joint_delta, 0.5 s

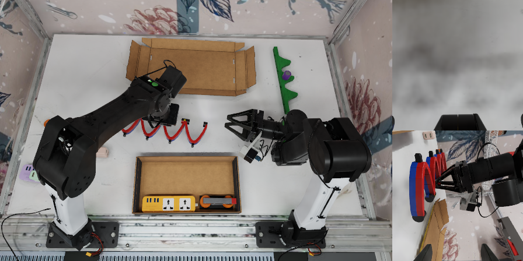R joints 4 117 32 86 -76 -87, 320 -124 116, 20 98 1, 6 -2 100, 49. L joints -34 115 88 -54 -7 -25, 352 83 65, 20 0 -98, -15 -99 -3, 26. Camera -12 -4 847, 38 -2 -92, 0 -100 2

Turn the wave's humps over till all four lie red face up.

R503489486477483928501 L505575546564478423474
